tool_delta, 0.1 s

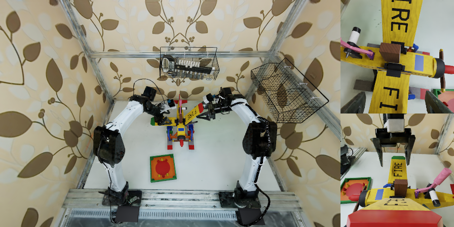R 143 614 520, -97 24 -2, -2 -1 100, 62. L -22 651 509, 69 71 11, 15 0 -99, 75. Camera 871, -2 77 64, 100 2 0

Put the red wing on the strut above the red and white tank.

R482500491499498502498 L500500500500500500499
